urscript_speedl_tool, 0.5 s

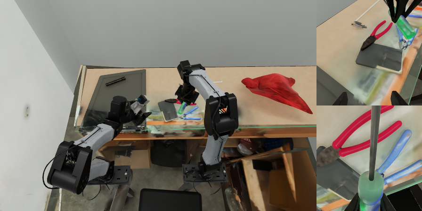R 153 843 493, 0 100 -2, 86 -1 -50, 26. L -44 825 443, 68 48 54, 59 7 -80, 54. Camera 937, 2 87 49, 100 -2 0

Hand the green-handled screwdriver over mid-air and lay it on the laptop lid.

speedl(in_tool([-0.072, -0.145, 0.009, 0.06, -0.27, 0.64]), a=5) # right
rq_move(255) # right
speedl(in_tool([0.000, 0.000, 0.000, 0.00, 0.00, 0.00]), a=5) # left
rq_move(109) # left
